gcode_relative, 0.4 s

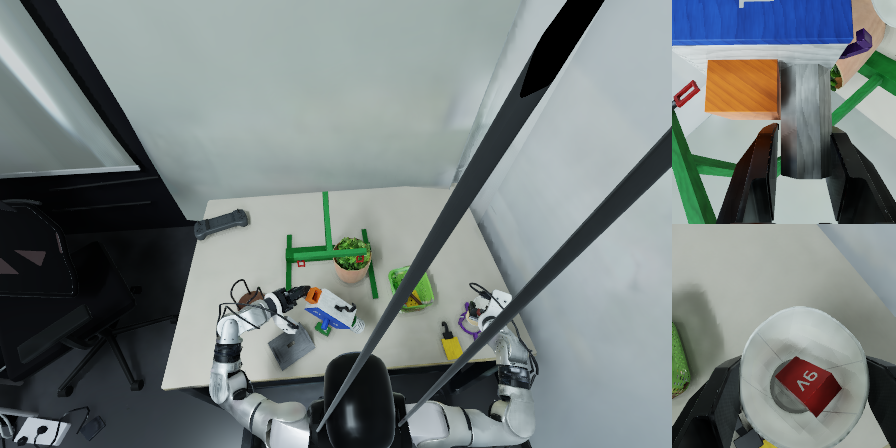R 287 -411 144, 70 -30 -65, -42 -91 -3, 67. L 337 116 236, 59 -74 -34, 31 59 -75, 24. Camera -59 41 1023, 62 -3 -78, -6 -100 -1

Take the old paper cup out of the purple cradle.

T1 G91 G1 X-11.3 Y25.1 Z4.6 A0.4 B-1.8 C9.1 S64.1
T2 G91 G1 X0.0 Y-0.3 Z0.3 A0.0 B0.0 C0.0 S0.0
